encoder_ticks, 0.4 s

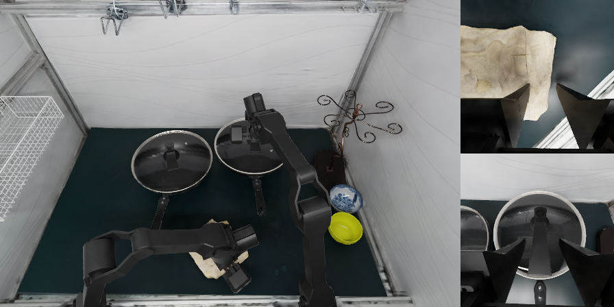R joints 17 121 118 -53 11 14, 523 -175 202, 59 -2 -81, 0 -100 2, 56. L joints -70 115 78 -46 -3 -15, 138 -63 26, 8 -10 -99, -82 -58 -1, 43. Camera -136 -66 890, 65 -2 -76, -2 -100 0
2247,3424,3395,1448,2174,2203,56,1247,3357,2932,1528,2019,1873,43

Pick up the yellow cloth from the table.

2247,3424,3395,1448,2174,2203,56,1246,3364,2919,1548,2019,1872,44
